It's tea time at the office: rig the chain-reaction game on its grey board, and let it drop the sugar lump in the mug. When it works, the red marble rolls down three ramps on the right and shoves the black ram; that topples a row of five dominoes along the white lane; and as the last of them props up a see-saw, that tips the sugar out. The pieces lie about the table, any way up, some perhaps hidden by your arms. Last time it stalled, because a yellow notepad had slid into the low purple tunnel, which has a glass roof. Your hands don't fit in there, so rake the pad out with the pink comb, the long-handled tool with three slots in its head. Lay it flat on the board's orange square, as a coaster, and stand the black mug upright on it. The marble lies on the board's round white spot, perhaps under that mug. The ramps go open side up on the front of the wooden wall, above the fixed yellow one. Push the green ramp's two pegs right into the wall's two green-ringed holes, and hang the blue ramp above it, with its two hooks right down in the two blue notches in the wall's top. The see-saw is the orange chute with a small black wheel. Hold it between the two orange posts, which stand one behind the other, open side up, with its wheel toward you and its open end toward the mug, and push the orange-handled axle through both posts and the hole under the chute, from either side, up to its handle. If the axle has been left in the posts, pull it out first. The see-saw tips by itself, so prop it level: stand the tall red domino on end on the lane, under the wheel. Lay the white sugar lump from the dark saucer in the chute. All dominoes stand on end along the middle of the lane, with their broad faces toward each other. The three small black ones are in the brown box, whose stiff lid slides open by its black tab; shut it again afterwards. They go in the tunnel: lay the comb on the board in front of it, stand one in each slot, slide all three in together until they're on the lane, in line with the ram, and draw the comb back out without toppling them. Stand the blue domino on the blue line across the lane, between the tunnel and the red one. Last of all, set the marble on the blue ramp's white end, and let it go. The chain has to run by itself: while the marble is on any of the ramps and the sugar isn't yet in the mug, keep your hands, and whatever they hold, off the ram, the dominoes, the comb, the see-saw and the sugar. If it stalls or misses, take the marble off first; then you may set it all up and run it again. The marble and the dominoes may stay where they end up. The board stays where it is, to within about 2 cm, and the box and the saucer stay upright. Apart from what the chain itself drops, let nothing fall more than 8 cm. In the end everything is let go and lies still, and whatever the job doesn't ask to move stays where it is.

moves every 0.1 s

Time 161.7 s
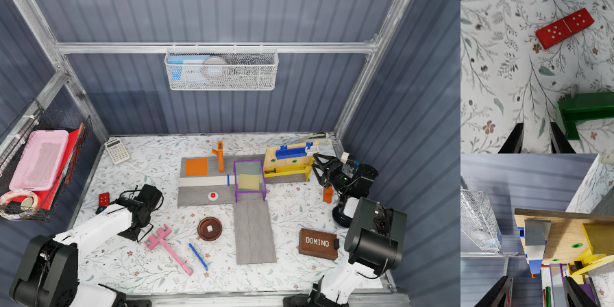C551 R579687390446512584515599496053 L411714339447582523526490596025

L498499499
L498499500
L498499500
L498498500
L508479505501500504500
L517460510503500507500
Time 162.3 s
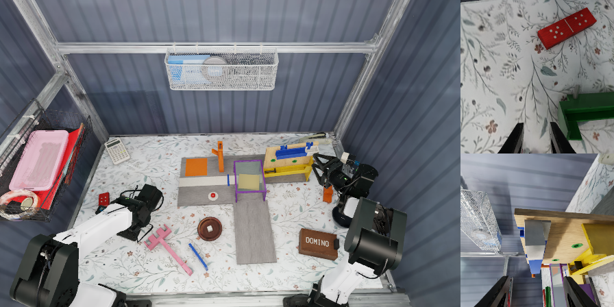C551 R579687390446512584515599496053 L412713339447582522526491596025

L528464519505501506500
L530477520506501504500
L524495514503501503500
L517500509503500503500
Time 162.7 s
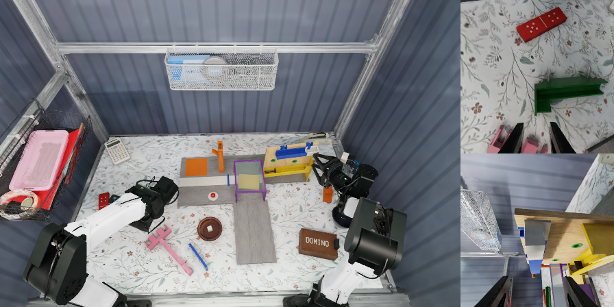C551 R579687390446512584515599496053 L422708344446580527531489595025

L508502507502499501500
L501505505
L497507504501497500500
L497510502500498500500
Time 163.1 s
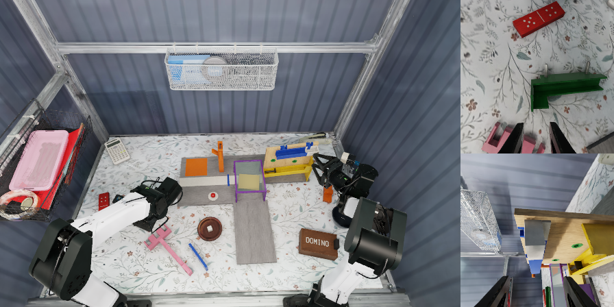C551 R579687390446512584515599496053 L423709345446580527531489594025

L496511500
L496511499498498500500
L497510500
L498510500498498499500
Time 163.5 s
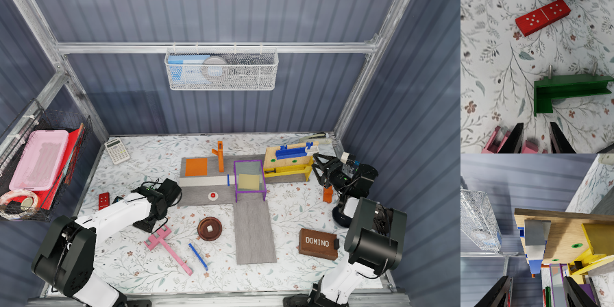C551 R579687390446512584515599496053 L422712345446580525529490595025

L498510499
L499507499
L499505500
L500503501
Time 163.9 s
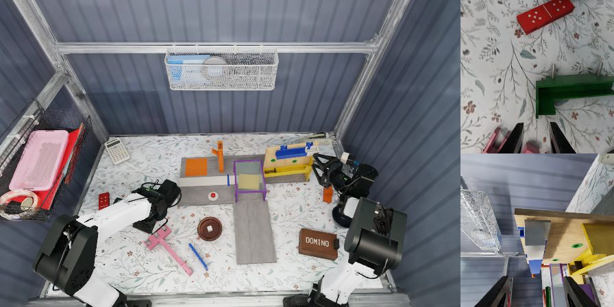C551 R579687390446512584515599496053 L422714345446581524528491595025

L499503500
L499502500
L499502500
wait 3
L497510505500500498500
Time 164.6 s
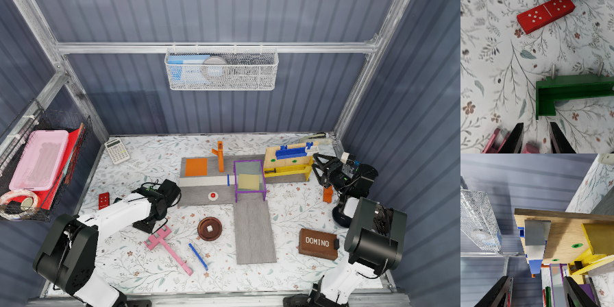C551 R579687390446512584515599496053 L421715345446581524528491596025

L495515509501500497500
L495517510502500497500
L496516510502501498500
L498513510503502498500
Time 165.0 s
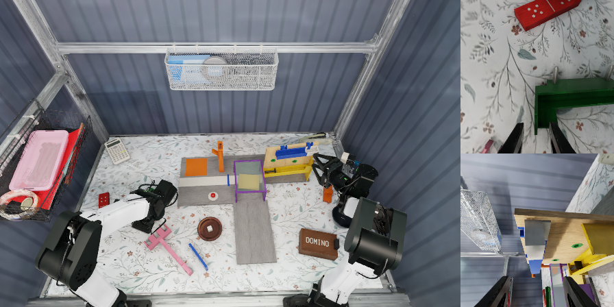C551 R579687390446512584515599496053 L419719346447582523527491596025

L497511508502502499500
L498507506
L498506504
L497505502500500500500
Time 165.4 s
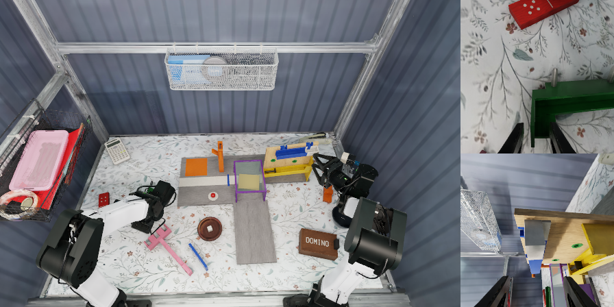C551 R579687390446512584515599496053 L418722348448582524528489595025

L495506499
L494506498499499501500
L496505498
L498503500
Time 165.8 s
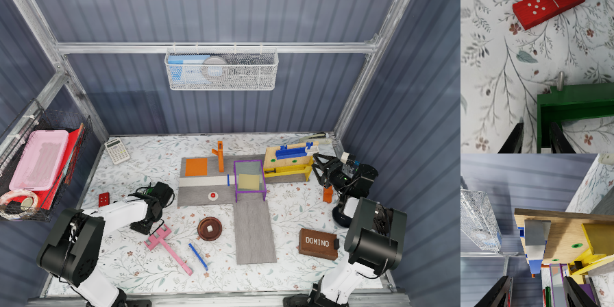C551 R579687390446512584515599496053 L416724347447582523527491596025

hold
hold
hold
hold
